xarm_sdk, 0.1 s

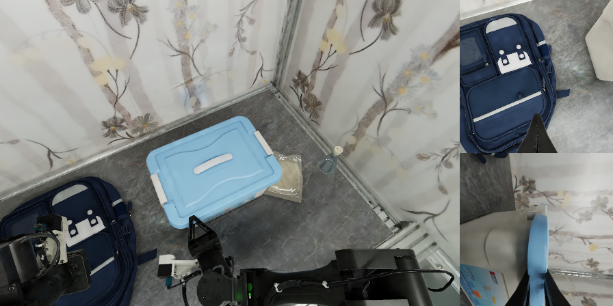R 324 -9 172, 99 -2 -11, 11 0 99, 17. L 362 242 209, 50 -13 -86, -26 -97 -1, 0. Camera 145 -9 787, 44 -24 -87, -48 -88 0
right.set_servo_cartesian([323.6, -9.4, 172.2, 96.3, 0.0, 88.8])
right.set_gripper_position(154)
left.set_servo_cartesian([362.3, 242.3, 208.9, -179.7, -30.8, -15.4])
left.set_gripper_position(0)

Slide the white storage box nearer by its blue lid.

right.set_servo_cartesian([322.2, -3.4, 172.3, 96.7, 0.5, 91.0])
right.set_gripper_position(27)
